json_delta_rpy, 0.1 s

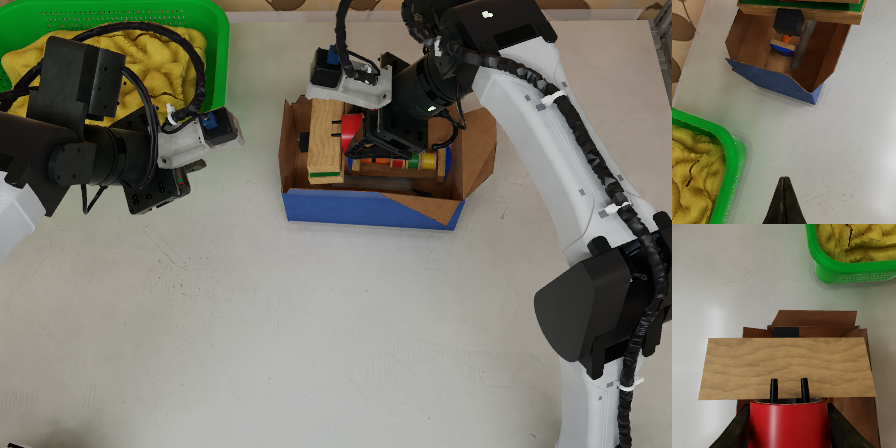R 401 -47 207, 3 60 -80, 100 -6 -1, 49. L 362 142 203, 37 -45 -81, -92 -29 -26, 0. Camera 14 -27 834, 40 1 -92, 0 -100 -1

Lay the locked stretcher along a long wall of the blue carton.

{"right": {"position": {"x": 1.9, "y": -0.5, "z": -2.0}, "grip": 0.05}, "left": {"position": {"x": -0.3, "y": -0.1, "z": 0.1}}}
